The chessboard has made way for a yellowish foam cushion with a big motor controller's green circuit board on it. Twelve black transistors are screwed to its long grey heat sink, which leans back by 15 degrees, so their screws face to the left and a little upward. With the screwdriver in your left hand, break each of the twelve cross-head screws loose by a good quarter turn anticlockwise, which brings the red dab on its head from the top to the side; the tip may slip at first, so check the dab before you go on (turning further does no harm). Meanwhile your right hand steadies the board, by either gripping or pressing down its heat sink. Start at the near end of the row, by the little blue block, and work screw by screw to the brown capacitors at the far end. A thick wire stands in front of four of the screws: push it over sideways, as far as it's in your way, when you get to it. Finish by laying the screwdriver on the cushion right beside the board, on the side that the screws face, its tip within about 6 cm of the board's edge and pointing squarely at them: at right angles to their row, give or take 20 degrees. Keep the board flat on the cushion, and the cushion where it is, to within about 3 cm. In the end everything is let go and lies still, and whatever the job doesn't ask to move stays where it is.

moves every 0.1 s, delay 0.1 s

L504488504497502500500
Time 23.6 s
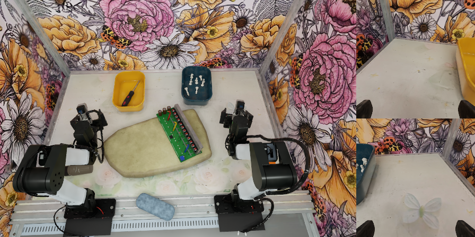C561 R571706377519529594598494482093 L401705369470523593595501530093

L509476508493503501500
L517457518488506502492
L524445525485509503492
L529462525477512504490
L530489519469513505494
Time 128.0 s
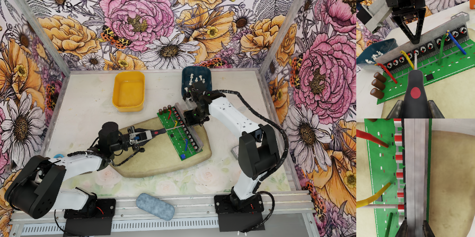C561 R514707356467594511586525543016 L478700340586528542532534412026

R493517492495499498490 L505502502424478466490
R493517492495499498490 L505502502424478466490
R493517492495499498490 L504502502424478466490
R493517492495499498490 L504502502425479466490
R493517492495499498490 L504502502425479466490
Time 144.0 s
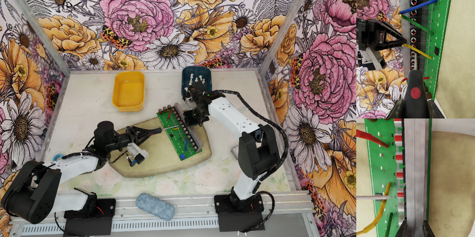C561 R513707356467594511587525543016 L474700341585530543473595487026

R495518492494499498490 L503498504524509508490
R495518492494499498490 L503497502519507506490
R495518492494499498490 L502497500513506504490
R495518492494499498490 L501496498508504502490
R495518492494499498490 L500497498505503501490
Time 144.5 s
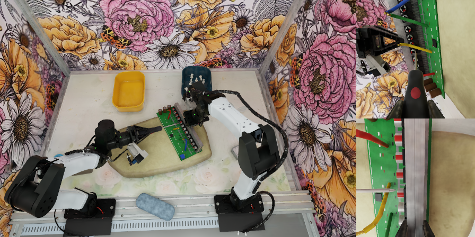C561 R513707356467594511587525543016 L474701343585529544465594506026

R495518492494499498490 L500498498504503501490
R495518492494499498490 L500498498502503501490
R495518492494499498490 L500499497
R495518492494499498490 L500500497
R495518492494499498490 L500501498
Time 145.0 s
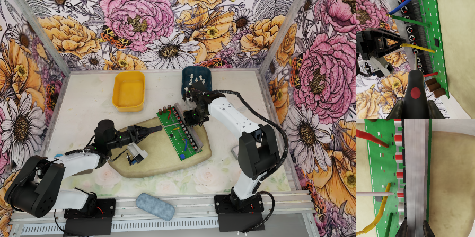C561 R513707356467594511587525543016 L474700343586527543465593511026

R495518492494499498490
R495518492494499498490
R495518492494499498490
R495518492494499498490 L501501502499500500490
R495518492494499498490 L502500505
R495518492494499498490 L502500505
R495518492494499498490 L502500505
R495518492494499498490 L501500503
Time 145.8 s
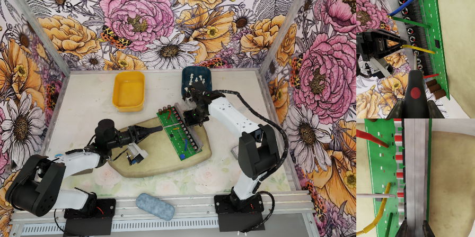C561 R513707356467594511587525543016 L475700343587527542465593510026

R495518492494499498490 L501500503
R495518492494499498490 L501500503
R495518492494499498490 L501499503
R495518492494499498490 L501499502
R495518492494499498490
R495518492494499498490
R495518492494499498490
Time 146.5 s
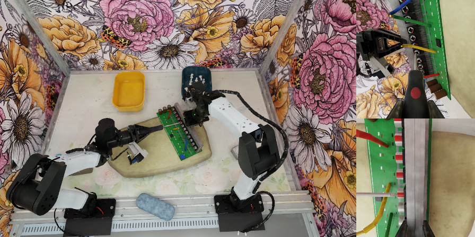C561 R513707356467594511587525543016 L475699344587527542466593511026

R495518492494499498490
R495518492494499498490 L497502499
R495518492494499498490 L495503497
R495518492494499498490 L495503497
R495518492494499498490 L497503499
R495518492494499498490 L500502500
R495518492494499498490 L501502500
R495518492494499498490
R495518492494499498490
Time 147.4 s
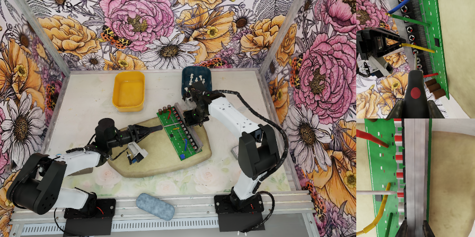C561 R513707356467594511587525543016 L474700344586528542465593510026

R495518492494499498490
R495518492494499498490
R495518492494499498490
R495518492494499498490
R495518492494499498490
R495518492494499498490
R495518492494499498490 L502499502
R495518492494499498490 L505500503
R495518492494499498490 L507501505
R495518492494499498490 L509503504
R495518492494499498490 L506503503
R495518492494499498490 L503501503494496497490
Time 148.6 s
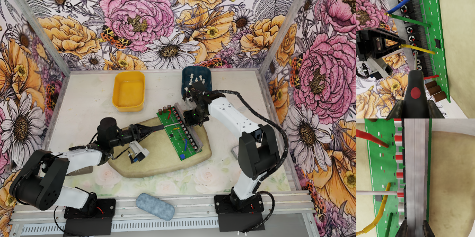C561 R513707356467594511587525543016 L476701345587528541466594509026

R495518492494499498490 L503500503487494494490
R495518492495499498490 L503500503467489485490
R495518492495499498490 L503500503450484478490
R495517492495499498490 L503500503437480472490
R495517492494499498490 L503500503431478470490
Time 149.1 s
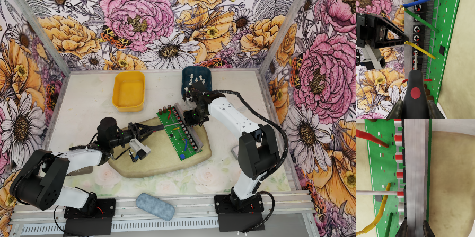C561 R513707356467594511587525543016 L476701345587527541481595476026

R495517492494499498490 L503500503428478468490
R495517492495499498490 L503500503426477467490
R495517492495499498490 L503500503425477467490
R495517492494499498490 L503500503425477467490
R495517492494499498490 L503500503425477467490
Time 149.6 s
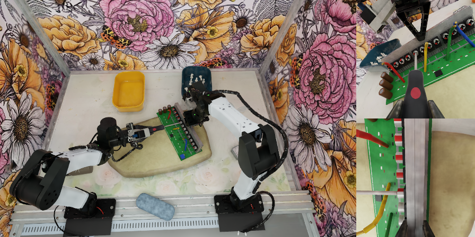C561 R513707356467594511587525543016 L476701345587527541528541413026

R495517491494499498490 L503501503425477467490
R495517492495499498490 L503501503425478467490
R495518492494499498490 L503501503425478467490
R495517492494499498490 L501500502446484476490
R495517492495499498490 L499500501467490486490
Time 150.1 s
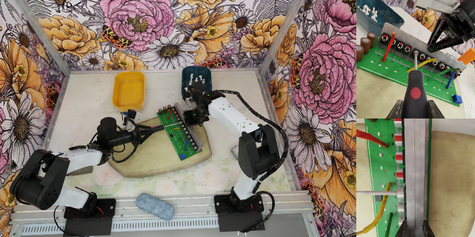C561 R513707356467594511587525543016 L476700345587527541549447431026

R495517492495499498490 L500500501484495493490
R495518491494498498490 L500500501493497497490
R495517492494499498490 L500500501497499499490
R495517492494499498490
R495517492495499498490
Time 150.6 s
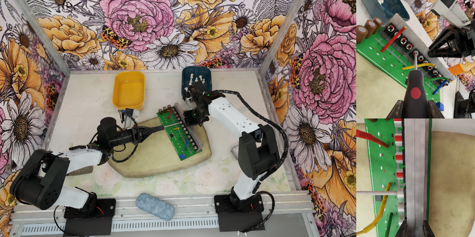C561 R513707356467594511587525543016 L476700345587527541547429448026

R495517492495499498490
R495517492494499498490
R495517492495499498490
R495517492494499498490 L493497498508502504490
R495518492494499498490 L487495494514503506490
R495517492495499498490 L488495493513504506490
R495517492495499498490 L487495492509503504490
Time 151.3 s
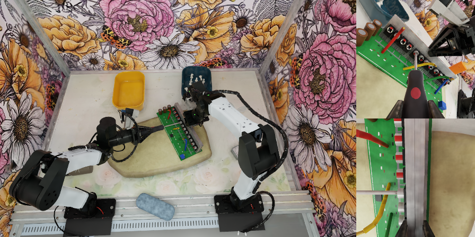C561 R513707356467594511587525543016 L475700345587527542548433443026

R495518492494499498490 L489498492506502503490
R495517492494499498490 L490502495508503505490
R495517492495499498490 L491504498511504506490
R495517492495499498490 L492505501513505507490
R495518492494499498490 L494503500510505505490
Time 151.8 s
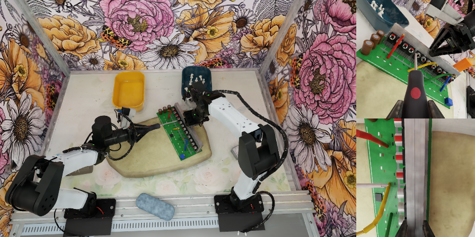C561 R513707356467594511587525543016 L472698346586527543550443435026

R495517492495499498490 L497504501513506507490
R495517492495499498490 L499505503516507508490
R495517492495499498490 L499505502515506508490
R495517492494499498490 L499504501531510515490
R495517492494499498490 L498502498548515522490
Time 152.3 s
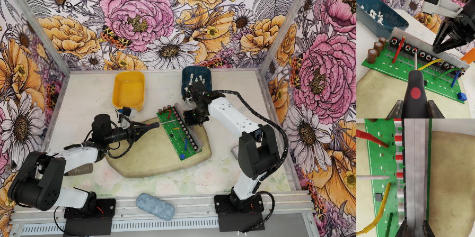C561 R513707356467594511587525543016 L471699347586527542550459424026

R495517492495499498490 L499501498562519528490
R495517492495499498490 L499501498569521532490
R495517492494499498490 L499501498573522533490
R495517492494499498490 L499501498575523534490
R495517492495499498490 L499502497575523535490
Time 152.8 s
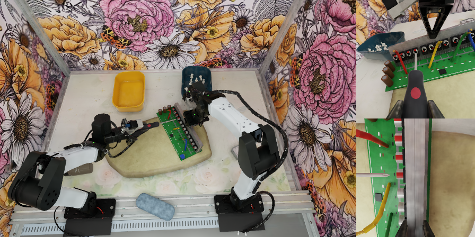C561 R513707356467594511587525543016 L471699348586527543531538413026

R495517492495499498490 L498502498576523535490
R495517492494499498490 L498502497575523535490
R495517492494499498490 L498503497575522534490
R495517492495499498490 L501503498561518528490
R495517492494498498490 L503504498546513519490
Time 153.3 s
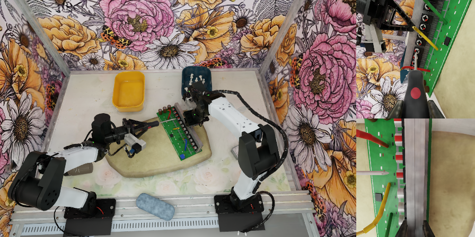C561 R513707356467594511587526543016 L470699349586527543482595476026

R495517492494498498490 L503504498528508511490
R495517492495499498490 L501504498515504506490
R495517492495499498490 L501503496507502503490
R495517492495499498490 L500504495503501502490
R495517492494499498490 L500505495
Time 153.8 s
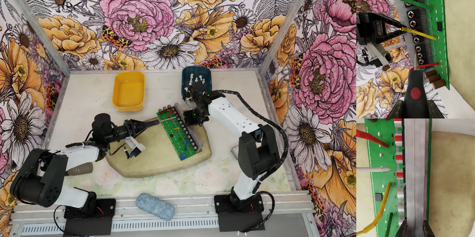C561 R513707356467594511587526543016 L471699350586525544468594508026

R495517492495499498490 L500505495
R495517492495498498490 L500506495
R495517492495499498490 L499505496
R495517492495499498490 L499503498
R495517492494499498490
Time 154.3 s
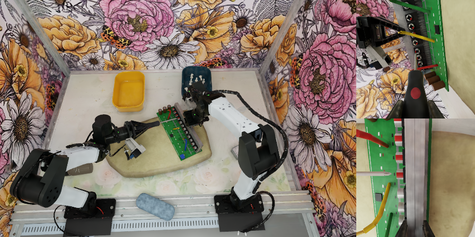C561 R513707356467594511587526543016 L471700349586526543467594509026

R495517492495498498490
R495517492495499498490
R495517492494499498490 L503500500500501501490
R495517492494498498490 L506499501
R495517492495498498490 L506499502
R495517492495499498490 L503499503
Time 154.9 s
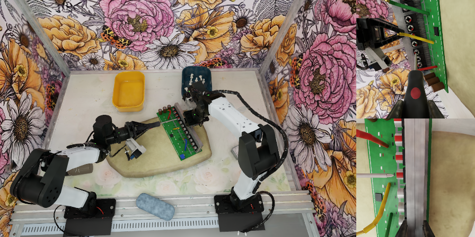C561 R513707356467594511587526543016 L472700348586526543467594509026

R495517492494499498490 L501499504
R495517492494499498490 L500499504
R495517492494498498490 L501498504
R495517492495498498490 L501498504
R495517492495498498490 L501499504
R495517492495499498490 L500499504
R495517492494499498490 L500499503
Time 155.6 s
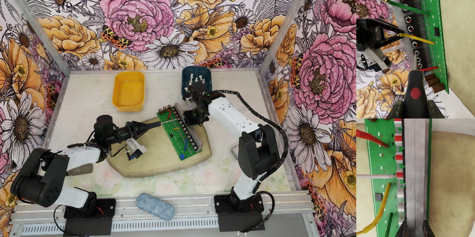C561 R513707356467594511587526543016 L472700349586526543467594509026

R495517492494498498490
R495517492495499498490
R495517492495499498490
R495517492495499498490 L497500499
R495517492495498498490 L495500498500499500490
R495517492494498498490 L496500497
R495517492495499498490 L496500497
R495517492495499498490 L496500497
R495517492495498498490 L497500497
R495517492494498498490 L497500497
R495517492495498498490 L497500497
R495517492495499498490 L497500497
R495517492494499498490 L497500497
R495517492494499498490 L498501497
R495517492495499498490 L499501498
